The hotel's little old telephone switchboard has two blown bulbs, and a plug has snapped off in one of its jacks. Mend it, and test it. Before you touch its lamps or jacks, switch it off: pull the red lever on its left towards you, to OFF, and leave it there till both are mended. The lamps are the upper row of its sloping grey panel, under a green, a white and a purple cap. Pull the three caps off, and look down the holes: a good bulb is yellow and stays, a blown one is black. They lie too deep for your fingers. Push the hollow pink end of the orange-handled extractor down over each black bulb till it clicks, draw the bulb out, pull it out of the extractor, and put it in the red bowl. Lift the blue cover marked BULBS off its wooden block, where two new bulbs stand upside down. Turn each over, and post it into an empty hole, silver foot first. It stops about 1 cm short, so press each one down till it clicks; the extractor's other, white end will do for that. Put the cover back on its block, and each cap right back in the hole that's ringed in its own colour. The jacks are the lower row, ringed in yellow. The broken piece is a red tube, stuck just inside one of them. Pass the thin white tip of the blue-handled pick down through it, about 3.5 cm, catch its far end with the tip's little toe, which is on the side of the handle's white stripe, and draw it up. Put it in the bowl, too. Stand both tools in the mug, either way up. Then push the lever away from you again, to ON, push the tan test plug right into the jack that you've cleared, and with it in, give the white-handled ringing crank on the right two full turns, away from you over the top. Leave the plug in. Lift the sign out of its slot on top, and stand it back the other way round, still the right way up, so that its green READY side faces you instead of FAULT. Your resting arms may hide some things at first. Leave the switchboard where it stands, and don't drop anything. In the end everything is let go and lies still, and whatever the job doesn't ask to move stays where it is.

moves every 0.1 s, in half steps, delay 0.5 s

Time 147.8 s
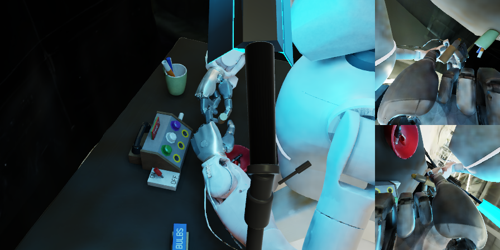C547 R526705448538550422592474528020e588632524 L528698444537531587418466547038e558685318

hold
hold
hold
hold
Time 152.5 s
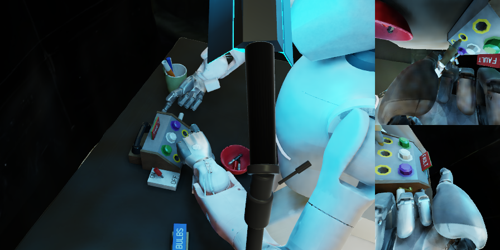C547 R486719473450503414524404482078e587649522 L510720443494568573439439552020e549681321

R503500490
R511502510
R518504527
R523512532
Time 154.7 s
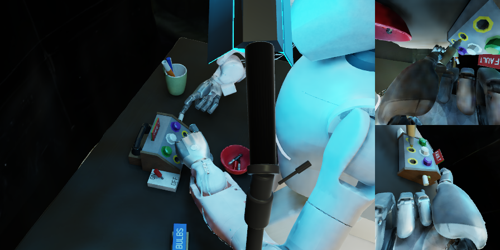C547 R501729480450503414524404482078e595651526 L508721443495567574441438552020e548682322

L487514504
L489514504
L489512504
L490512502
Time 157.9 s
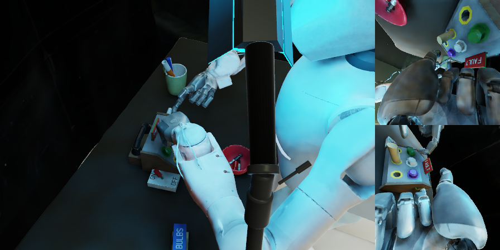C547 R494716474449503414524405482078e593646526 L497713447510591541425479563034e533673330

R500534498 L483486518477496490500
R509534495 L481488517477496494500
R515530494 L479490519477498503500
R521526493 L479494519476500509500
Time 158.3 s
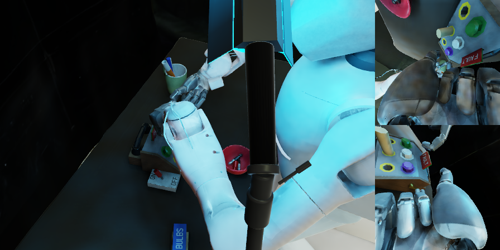C547 R488720476450503414524405482078e589649523 L494710450518595525422498562033e527672340

R527520494 L477496517476500511500
R531512493 L477496519476502511500
R533502493 L477498519476502511500e480456552
R533496493 L475498518476500511500e482452552
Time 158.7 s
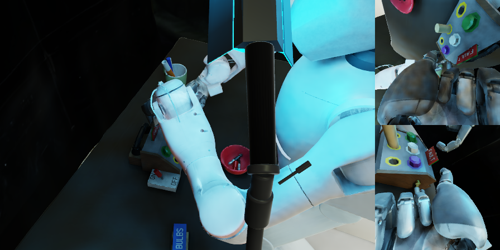C547 R490727475450503414524404482078e588652521 L489708453520598509420512558033e523669351

R527486496 L471496518478500511500
R525478496 L475498520476500511500
R516472498 L483510516483500507500
R510468500 L492522511491502505500e498476528
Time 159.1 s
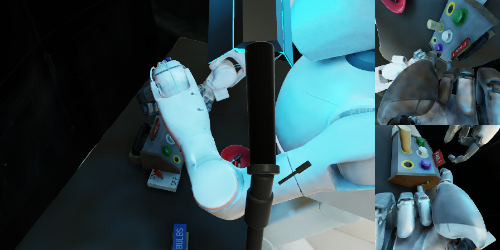C547 R496730473450503414524404483078e591652523 L484709457513599490419516556033e519664363

R502468500 L495516503e494474511
R493468503
R485470506
R479474507
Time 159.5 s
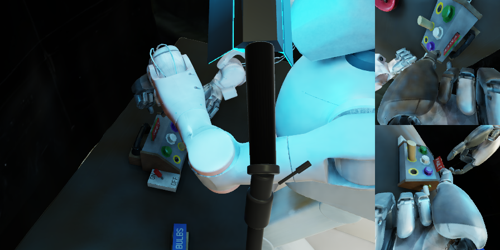C547 R501725472450503414524404483078e595649526 L478710460506596474417519552033e517656374

R473482506 Le496478501
R469488505 Le494474501
R469498507 L498496500
R469506507
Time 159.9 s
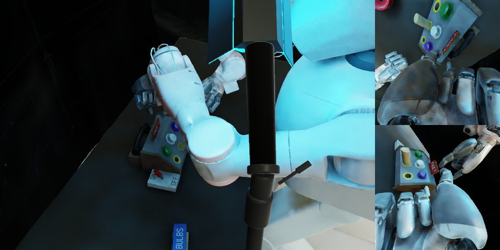C547 R500718472450503414524404482078e597646527 L477712461505596473417519553033e517653376

R473516504
R475524502 Le495478503
R484530502 Le495472503
R490532500 L496498499
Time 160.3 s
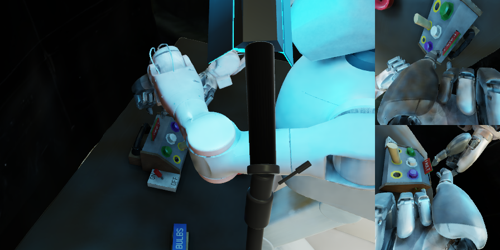C547 R494716474450503414524405482078e593646526 L477712461505596473417519553033e516650376

R500532498
R507534495e501524494
R515532494e508522499 Le497478504
R523526493 Le497474506
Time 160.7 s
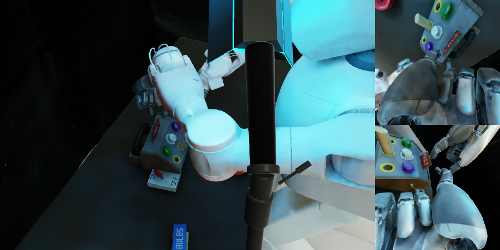C547 R488720476450503414524405482078e589649523 L477711461505596473417519553033e516648376

R527518494 L498496500
R531512493
R533502493
R533496495 Le499482506
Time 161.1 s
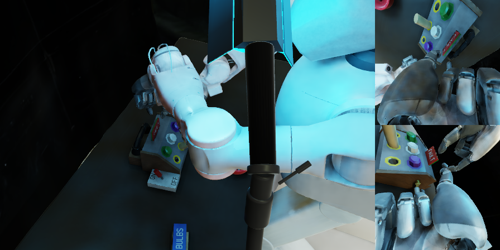C547 R490727475450503414524404482078e588653521 L478712460505596473417519552033e515646376

R527486496 Le499478508
R523478495
R517472496
R512468500
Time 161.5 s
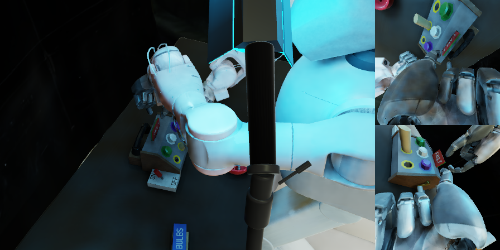C547 R496730473450503414524404483078e591653523 L477711460505596473417519553033e515643377

R504472501
R498478502 Le501480508
R496484501 Le501476508
R496490501
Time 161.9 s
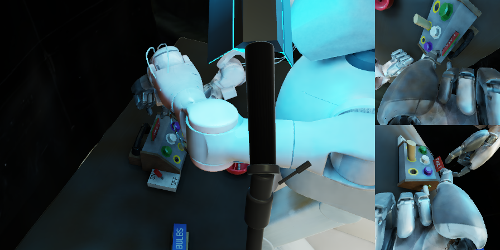C547 R501725472450503414524404483079e596651526 L477711460505596472417519552033e515640377

R503498521
R512504540
R514504553
R515502559 Le501486508
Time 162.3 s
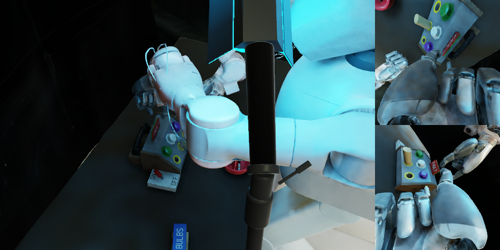C547 R501720472450503414524405482079e599648527 L477711460505596473417519553033e515638378

R509500536 Le501486508
R503500509
hold
hold
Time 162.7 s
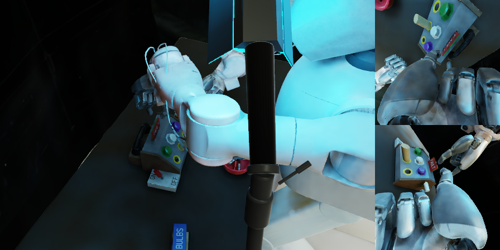C547 R503720479450503414524404483079e601647528 L477712460505596473417519553033e515637378

L503518496500498502500
L505536491499498506500
L504536488
L500530490
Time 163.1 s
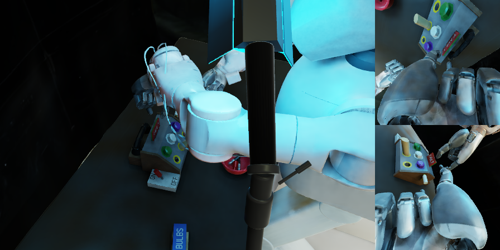C547 R504720484450503414524404482079e603646529 L477711460505596473417519553033e515636378

L499516494500500500468
L500504498498500500468
hold
hold
hold
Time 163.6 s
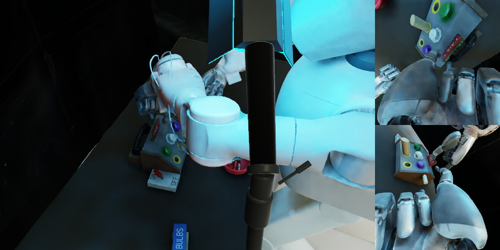C547 R504720484450503414524404483079e603646529 L478719459502596472416517552033e515638378

hold
hold
L500490500
L500480500
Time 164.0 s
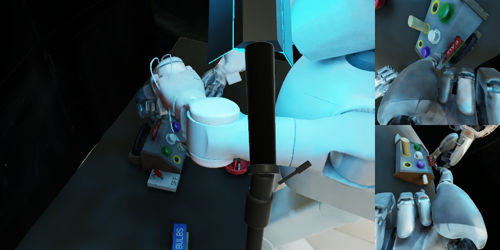C547 R504720484450503414524404483079e603646529 L478719459502596472416517552005e515639378

L500470500
L500466500
L498480500
L498494500
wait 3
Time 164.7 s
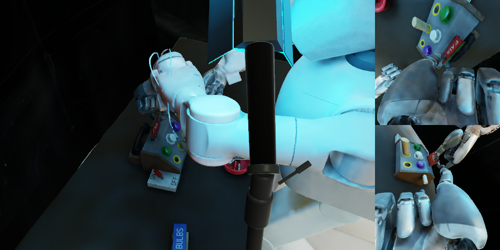C547 R504720484450503414524404483079e603646529 L478713459503596471416518552005e515637377

R515486494508480511495 L528494500508528503497
R530472490517460521495 L559488501516554504497
R531466493517458521493 L561486497516558504497
R532466491517458523495 L561486497516558504497
R532466491519456523494 L563486497516558504497
R532466491519456521500 L563486497515558506497e499496453
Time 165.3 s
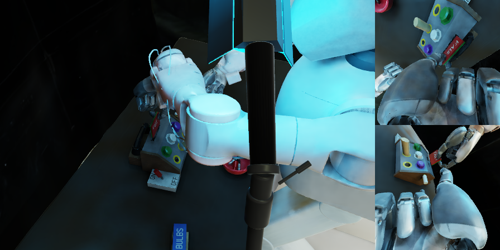C547 R506719483456504410529406482078e603645529 L482712459499596474422516560005e514635374

R532464491517456523494 L565486500515560506497e500502460
R532464491517456523495 L565486500514560504497
R532466491517456521493 L565486498514558504497
R532466489517456523495 L565486500516558504497
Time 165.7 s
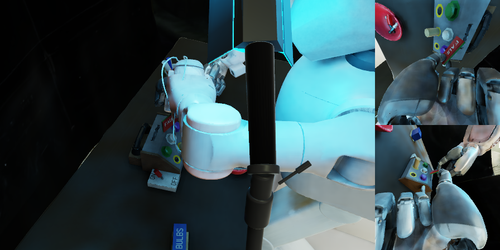C547 R513712481487513402550416482067e605642530 L497709458487599489457504590005e513630363

R530464488519456523494 L565486500516558504497
R532464491519456521500 L567486500516560504497e500508490
R532464489517454523493 L567488500515560506497e500506498
R532464489517454523495 L567488500515558506497
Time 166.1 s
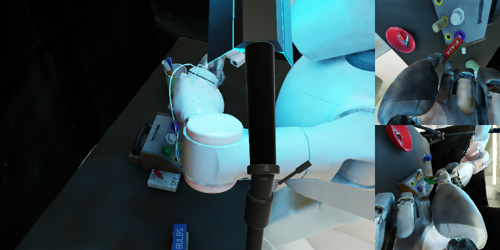C547 R521704479518528406568428492056e605637531 L512706458482598508503492600005e513629356

R532464489517456521494 L567486500516560504497
R530464488517456521495 L567488500514560504497
R530466486517456523493 L567488500513560506497e500476538
R532466487519454523500 L566486502515560506497e503470545
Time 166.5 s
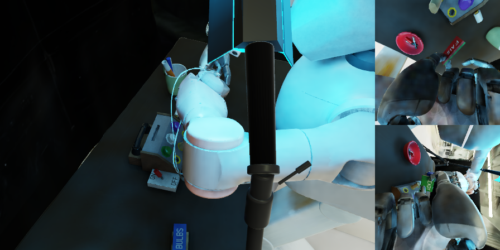C547 R528697476543546422580441509046e605633531 L526703457487595528547481586005e514628354

R530488486512470514500 L566486502515560506497
R527508484503488505500 L569488500516560504497
R515508492 L538494500508532501497
L508500501502506500497e502486512
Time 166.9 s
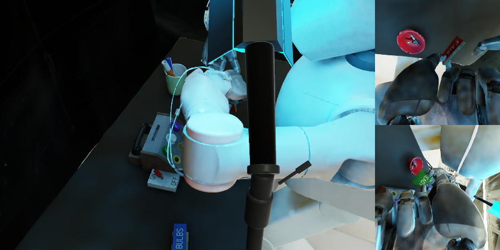C547 R535689474556564447583453530035e605629530 L541700457500591542581476553005e513628359

Le503486507
hold
hold
hold
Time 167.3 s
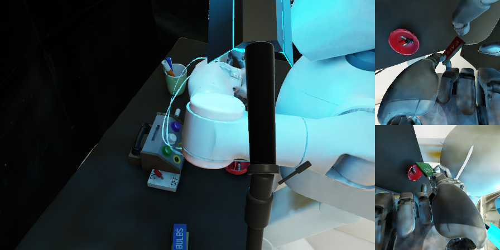C547 R540688471558570460580456540033e606627530 L553698457514586548595475517005e514625367

R509512491501500504500
R519522485501502508500
R518522487501502506500
R516520488
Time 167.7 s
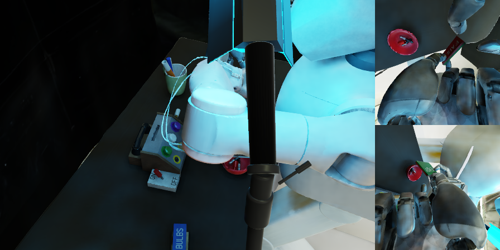C547 R540689471558570460581456540033e607627531 L553698457514586548595475517005e514623368

R516518490
R514516490
R507508495500500500468
R502502500498500500468
hold
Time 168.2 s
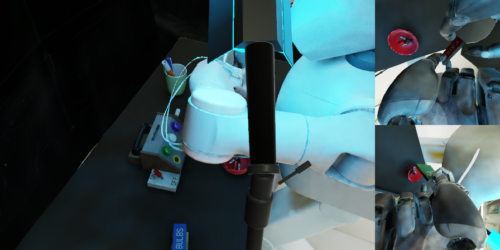C547 R544693468555573460583459539033e609629531 L553698457514586549595475517005e514623368

hold
hold
hold
hold
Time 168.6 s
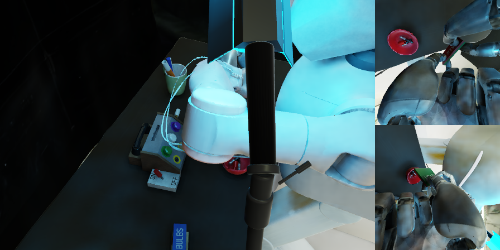C547 R546695467555573460583459539004e610629532 L553698457514586549595475517005e514623368

hold
hold
hold
hold
L500500498500500500528
L500500498500500500528
L498500500500500500518
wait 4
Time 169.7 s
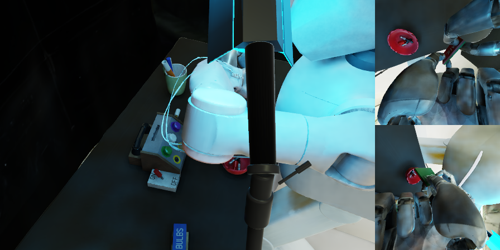C547 R546695467555573459583459539004e610630532 L553698457514586548595475517026e514623368

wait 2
L500484488e508458501
L498468475e514438490
L486482472498494498500
L477504468497486495500
R453508491497512508498 L471516465497482493500
R407516484494526515498 L467524465497480491500e501500466
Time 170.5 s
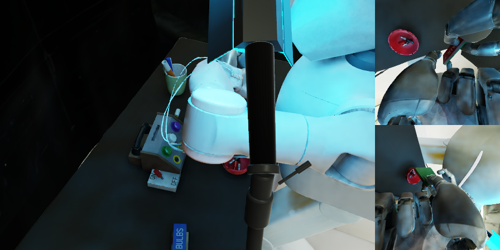C547 R546695467555573459583459539004e610630532 L553696455515586548595475517029e514622366

R397520482491530517498 L481516481497488493500e504490488
R397520482491530517498 L495502495
R399520483491528517498
R399520483491528517498
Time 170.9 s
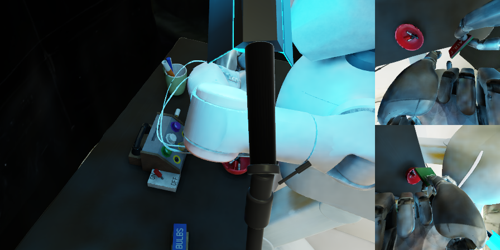C547 R541696467551574456585462535004e608630531 L549696449513587548593472525029e516616362

R398520480491530517498
R398518480491530517498 Le503488507
R400520481491528517498 Le505486509
R398520480491528517498
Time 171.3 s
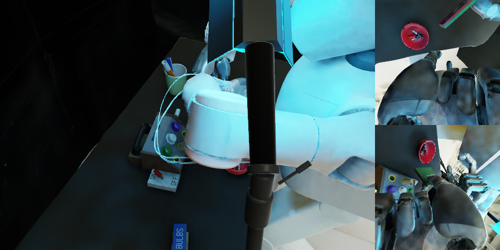C547 R518700463529576442596476516004e598634528 L546698446513587548590470530029e516615359

R404522479491530517498
R410522480491530517498
R447532488495516509498
R481542493
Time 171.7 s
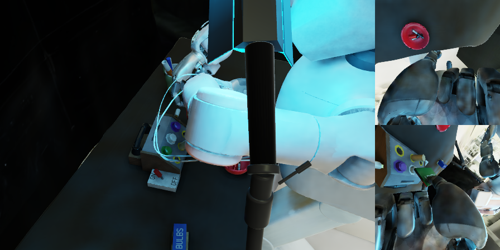C547 R494704460503574433599490494004e588640523 L546698446513587548590470531029e516614359

R494524497
R501504496
hold
hold
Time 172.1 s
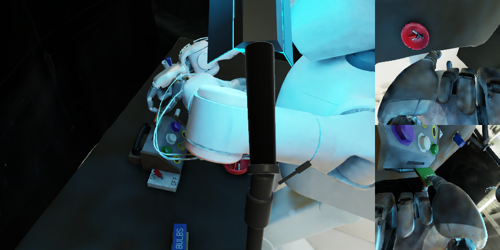C547 R477710457482570431597501476004e579648517 L546698446513587548590470530029e516614360

hold
R500502498504504503498
R500504498510508503498
R500504498508506501498
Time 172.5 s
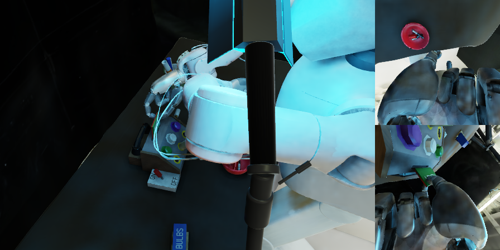C547 R476713456482570431597500476004e577650515 L546698446513587548590470530029e516614360

R500504500
R500506500
R500504500
R500504500
R500506500
R502508498
